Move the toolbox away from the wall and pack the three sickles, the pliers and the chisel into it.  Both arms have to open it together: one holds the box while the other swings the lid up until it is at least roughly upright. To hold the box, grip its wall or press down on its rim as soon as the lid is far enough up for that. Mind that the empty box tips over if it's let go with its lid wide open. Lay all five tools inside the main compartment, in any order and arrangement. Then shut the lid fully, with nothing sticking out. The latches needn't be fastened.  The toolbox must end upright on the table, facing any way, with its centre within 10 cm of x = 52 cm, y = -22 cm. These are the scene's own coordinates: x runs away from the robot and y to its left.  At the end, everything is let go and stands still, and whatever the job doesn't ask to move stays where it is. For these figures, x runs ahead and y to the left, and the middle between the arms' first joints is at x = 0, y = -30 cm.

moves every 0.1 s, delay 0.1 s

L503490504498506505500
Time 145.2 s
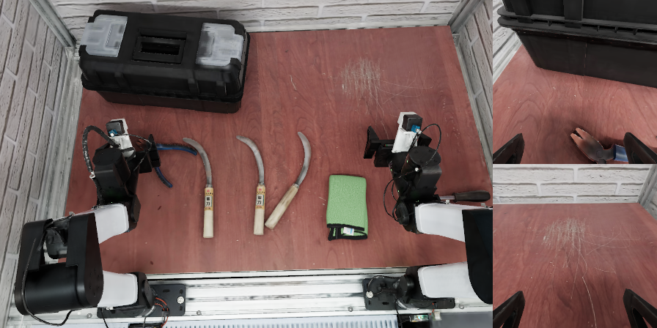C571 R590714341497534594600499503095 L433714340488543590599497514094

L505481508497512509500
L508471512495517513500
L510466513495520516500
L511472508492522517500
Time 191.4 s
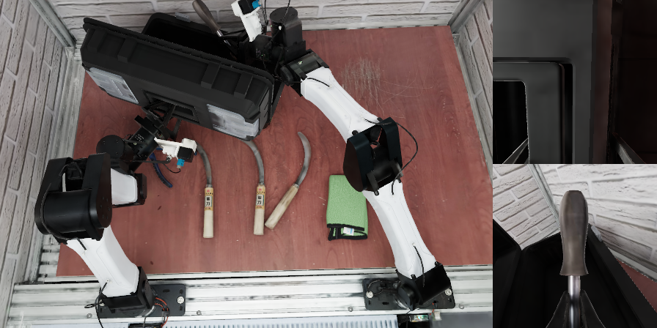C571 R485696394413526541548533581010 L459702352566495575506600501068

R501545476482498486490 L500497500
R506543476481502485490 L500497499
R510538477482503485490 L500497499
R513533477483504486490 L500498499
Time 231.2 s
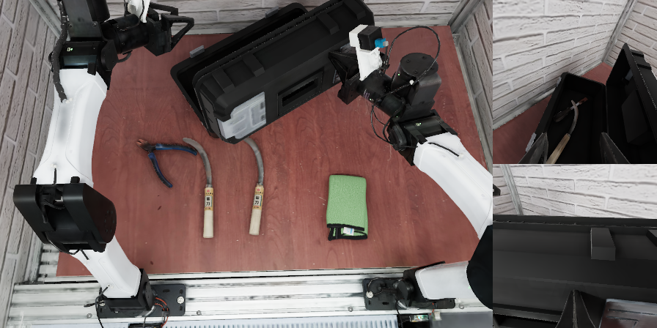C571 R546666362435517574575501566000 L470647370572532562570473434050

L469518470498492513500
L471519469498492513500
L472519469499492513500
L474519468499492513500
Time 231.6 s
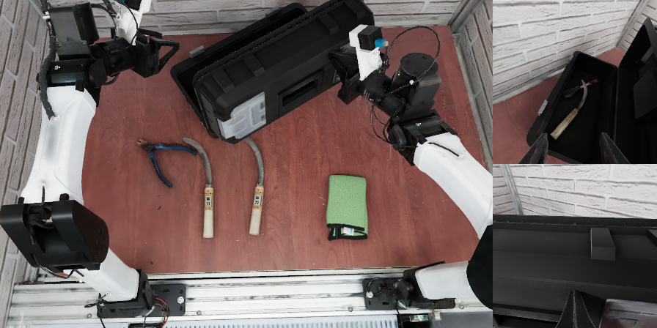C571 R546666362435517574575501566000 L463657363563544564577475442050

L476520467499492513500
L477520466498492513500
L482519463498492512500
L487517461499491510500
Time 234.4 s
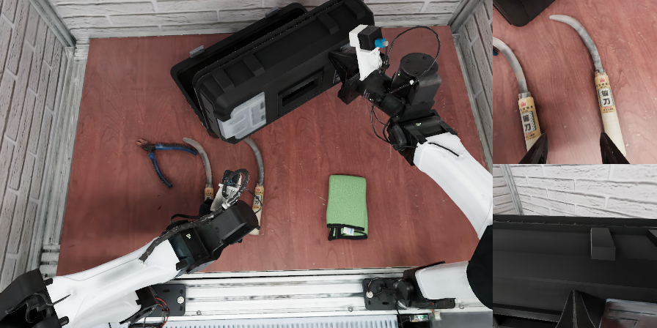C571 R546666362435517574575501566000 L498712293517578561597497476050

L518498504507492496500
L521502501506494498500
L517503501505494499500
L513500502505494498500
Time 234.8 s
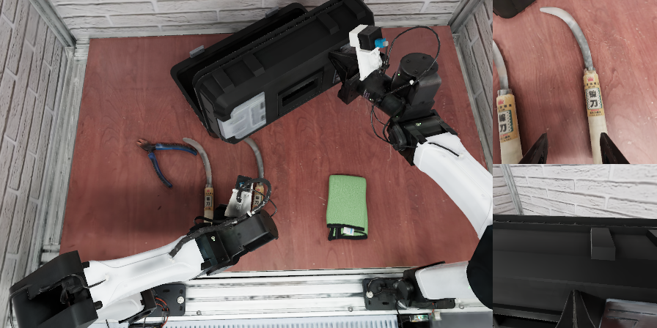C571 R546666362435517574575501566000 L504715292514577562598498481050

L511498503505495498500
L507496503505496498500
L505497503505497499500
L504498504505497499500
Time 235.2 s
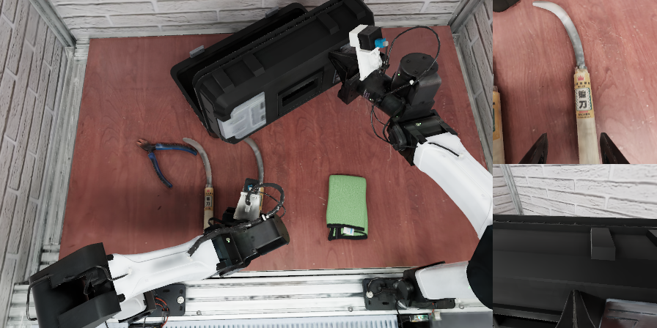C571 R546666362435517574575501566000 L508717292513577563599497483050

L504500503504498499500
L504501503504498500500
L503499503504498499500
L503496504505499499500
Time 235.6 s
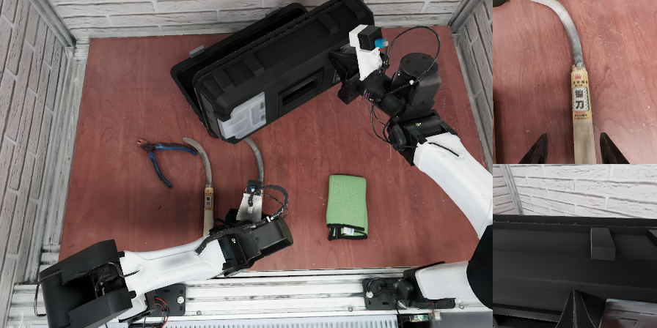C571 R546666362435517574575501566000 L509720292512577563599498484050

L501494504505499499500
L500494504505499499500
L499494503504499500500
L498494503504499500500
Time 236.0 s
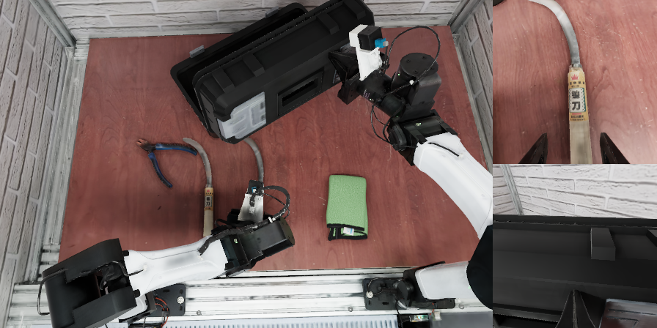C571 R546666362435517574575501566000 L510719292512576564599497485050

L498495503504499500500
L499496502
L499497501
L499498500
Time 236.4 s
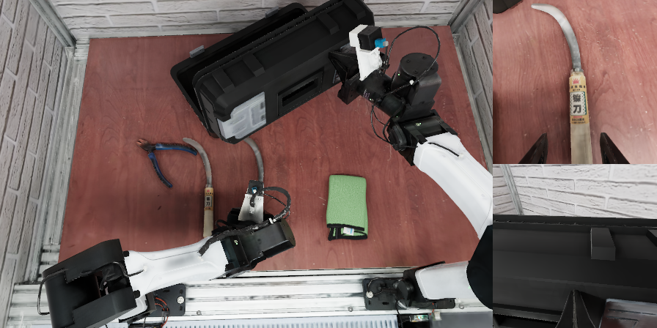C571 R546666362435517574575501566000 L510718293512574566599498485050

hold
hold
hold
hold
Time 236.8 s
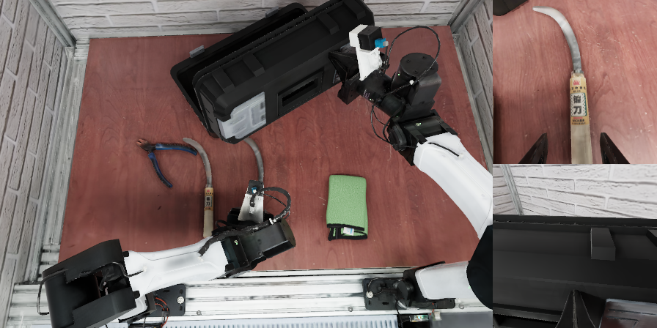C571 R546666362435517574575501566000 L510718293512574567599497486050

hold
L498502499
L498502499
hold
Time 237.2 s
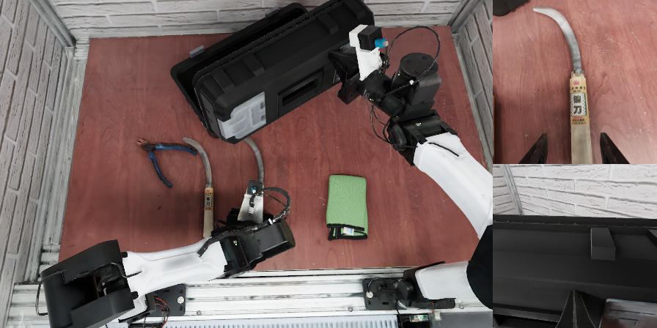C571 R546666362435517574575501566000 L509718293512574567599498486050

hold
hold
L504506501
L507512502
L507518504
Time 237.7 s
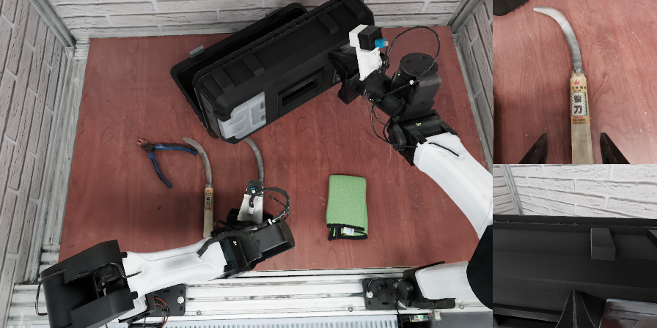C571 R546666362435517574575501566000 L510718293513573567599496486050

L506523505
L504523505
L504522505
L503521504
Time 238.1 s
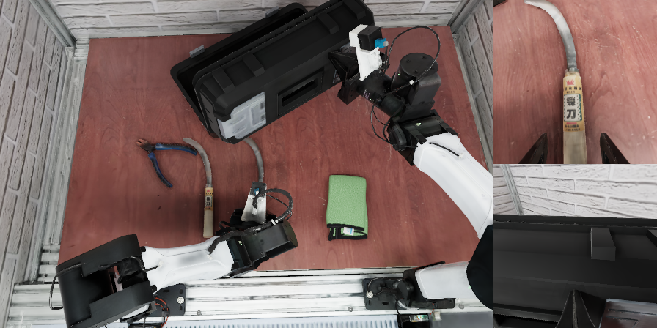C571 R546666362435517574575501566000 L512724294512573567599496486050

L502521504
L500520504
L500519504
L499514503
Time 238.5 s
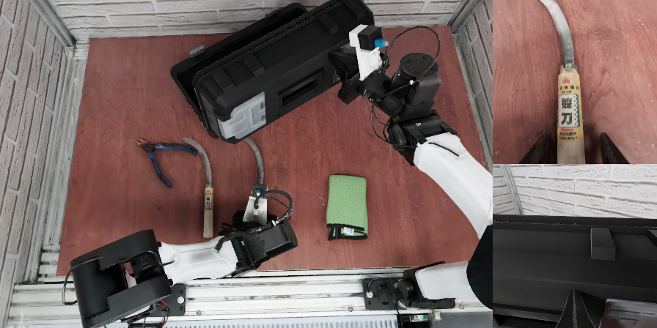C571 R546666362435517574575501566000 L512728294513573567599496486050

L499511502
L499509501498501502460
L498509501498501503460
L497509501498501503469
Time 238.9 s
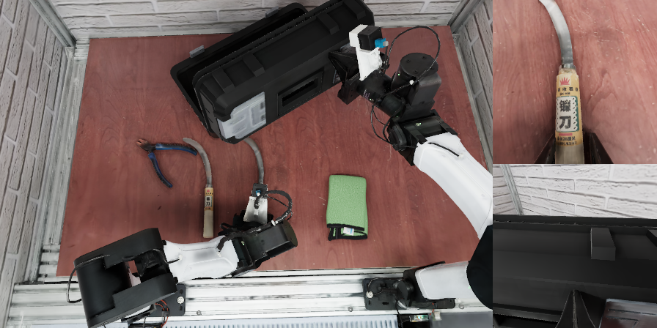C571 R546666362435517574575501566000 L513728295514572568599495486023

L497509500498501503477
L497509500498501503477
L496509499498501503477
L496504499497501503490
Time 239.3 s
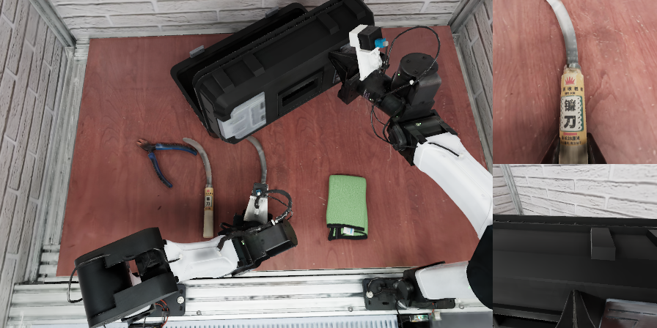C571 R546666362435517574575501566000 L513728295514572568599495485023

L496499499497500503490
L493482491495502503490
L491466483492503503490
L485455467487506502490
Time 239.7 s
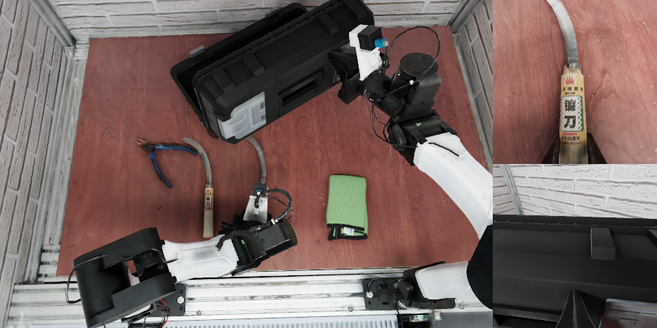C571 R546666362435517574575501566000 L511726293512575565599498484023

L483452456484507501490
L480466455484507502490
L478482462485505504490
L479492472488502505490
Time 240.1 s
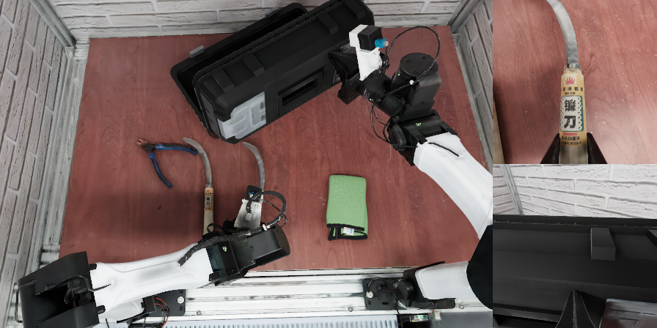C571 R546666362435517574575501566000 L507712283519582555597493478023

L484493478490501504490
L490490483493501501490
L494488486494501499490
L497487489495501498490
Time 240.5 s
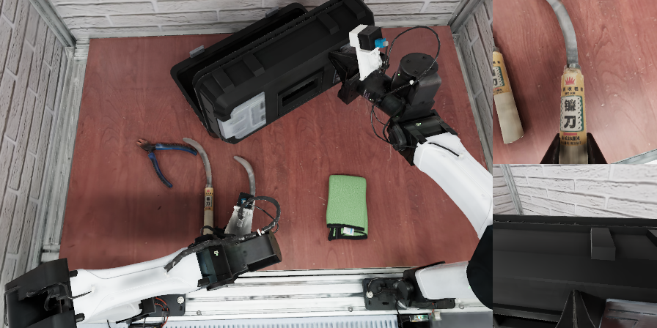C571 R546666362435517574575501566000 L502713277515587548597496477023

L498487489496501498490
L498487490496501498490
L499487490497501498490
L501487493498500497490
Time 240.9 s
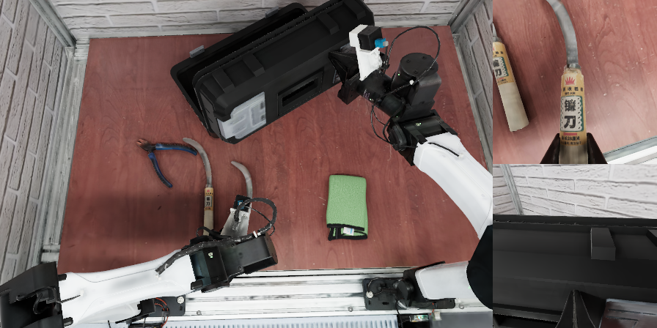C571 R546666362435517574575501566000 L500712275515588544597495476023

L502489495498500497490
L503489497499500497490
L504490497499500497490
L504490498500500497490
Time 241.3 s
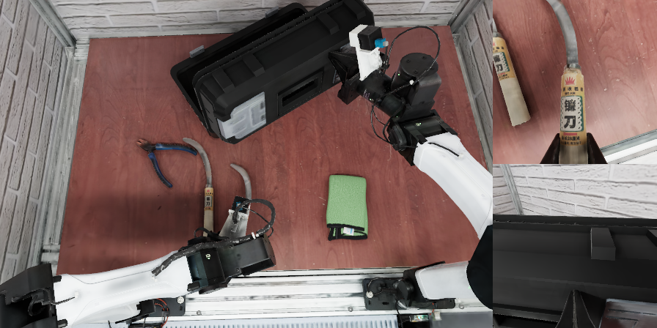C571 R546666362435517574575501566000 L500711274515589543597495476023

L505489498500500497490
L504491499
L503494499
hold
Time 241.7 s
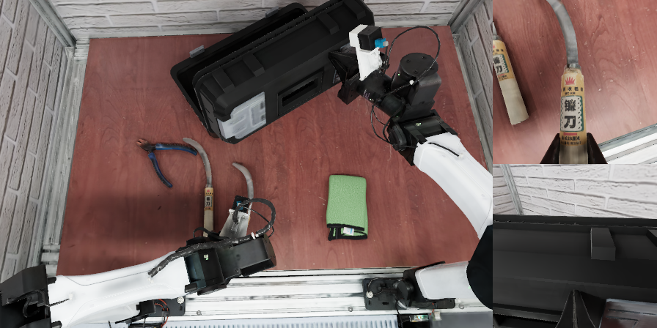C571 R546666362435517574575501566000 L501709274518588543597492476023

hold
hold
hold
hold
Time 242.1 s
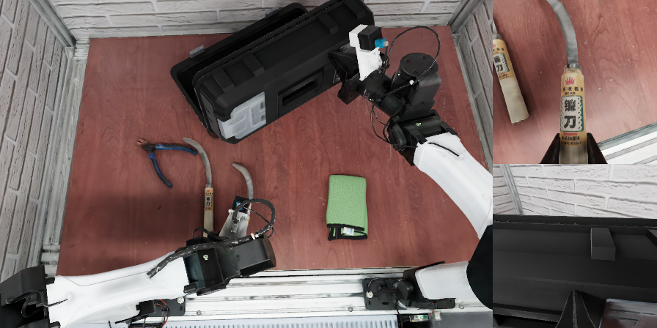C571 R546666362435517574575501566000 L501709274517589543597493476023

L483489493495500500490
L465478485491500501490
L450468494491497501490
L441467505492494503490
L444477515495494506490
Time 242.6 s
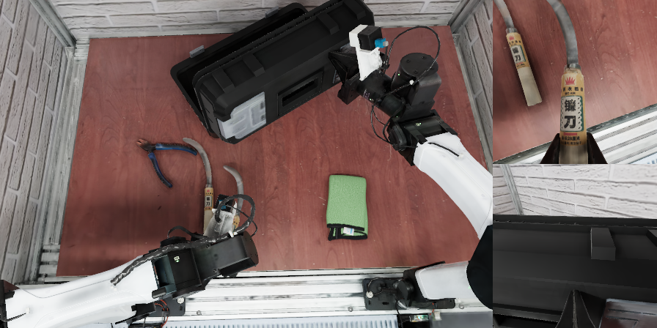C571 R546666362435517574575501566000 L491697274521590539597485482023

L452485516496497508490
L460488517497500507490
L467488521499501506490
L471486525501502504490
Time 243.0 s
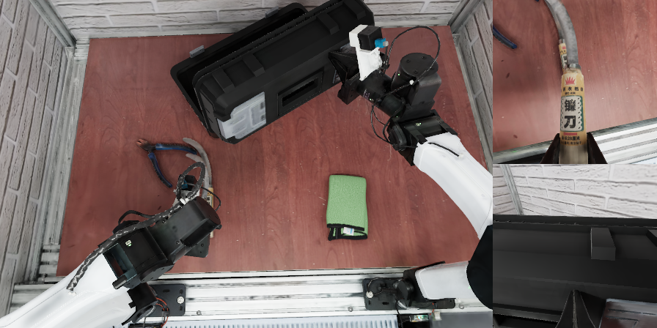C571 R546666362435517574575501566000 L476691282513591539599489493023

L475485527502503503490
L477486531503504502490
L480486533503505501490
L482487535504505500490
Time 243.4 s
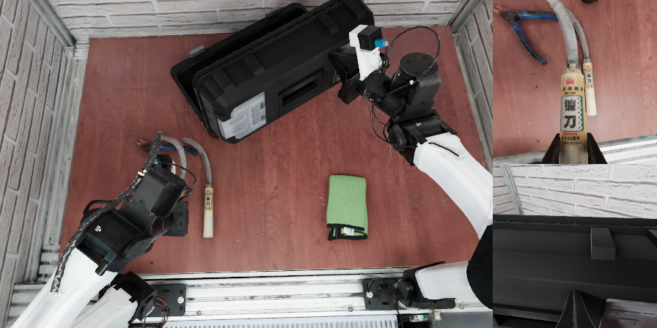C571 R546666362435517574575501566000 L466686291510590543600490498023

L486488540504507499490
L489488543505508498490
L491487546507508498490
L494487549508510497490
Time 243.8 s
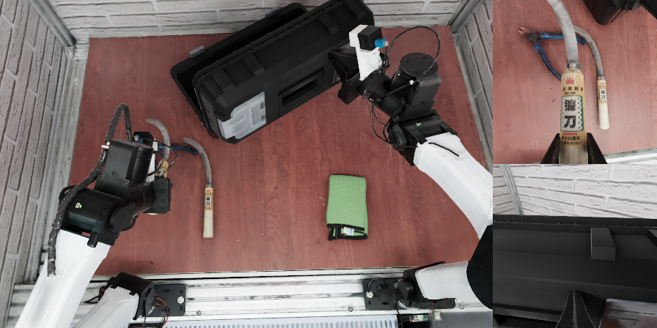C571 R546666362435517574575501566000 L459683302508590543600491498023

L495488550508511496490
L495487552509512496490
L498488554509514495490
L501490554509515494490
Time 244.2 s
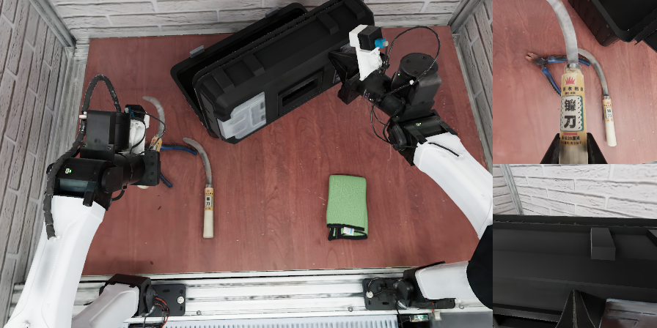C571 R546666362435517574575501566000 L455680315513588545599489492023

L503490555509516493490
L506491554510518492490
L508492554510519491490
L513493553511521489490
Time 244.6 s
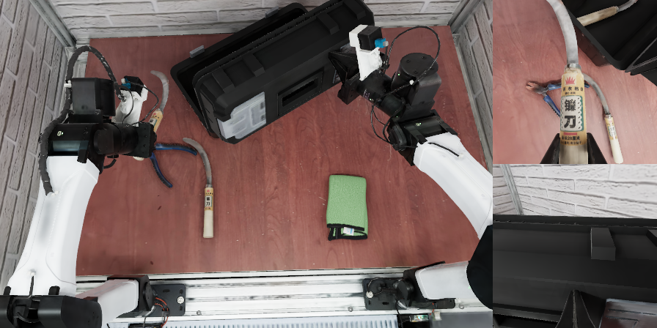C571 R546666362435517574575501566000 L453679329524585547597484480023

L516493553511523488490
L521493551512525485490
L524492550512526484490
L528492544512526482490
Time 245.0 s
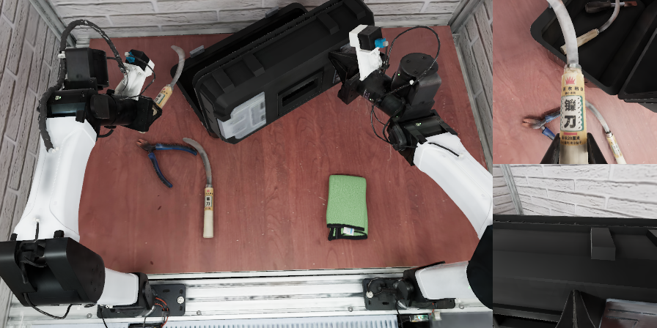C571 R546666362435517574575501566000 L456678343542579545589476461023

L531492540512526480490
L534492534512525478490
L535491531512525477490
L537491527512525477490
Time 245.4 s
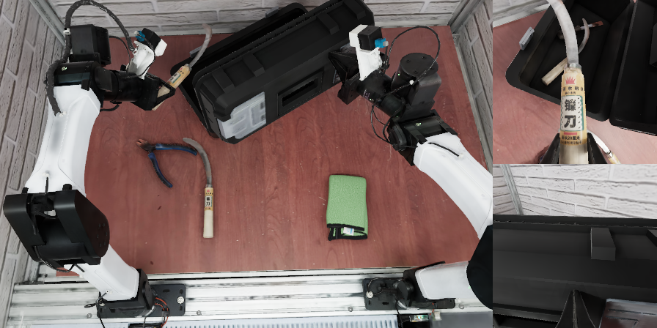C571 R546666362435517574575501566000 L463676353563567540573466441023

L539491525512525476490
L542493521511524476490
L546495518510525476490
L549499516510525477490
